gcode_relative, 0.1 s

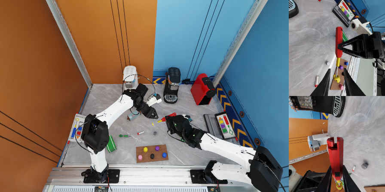R 292 -80 160, 78 36 -51, -47 -21 -86, 25. L 293 -4 189, -13 -69 -71, -78 -37 51, 31. Camera -123 59 877, 64 1 -76, 1 -100 0

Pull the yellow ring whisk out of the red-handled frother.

T1 G91 G1 X0.2 Y0.3 Z0.5 A0.0 B0.0 C0.0 S0.5
T2 G91 G1 X1.4 Y-1.4 Z1.0 A0.0 B0.0 C0.0 S32.0
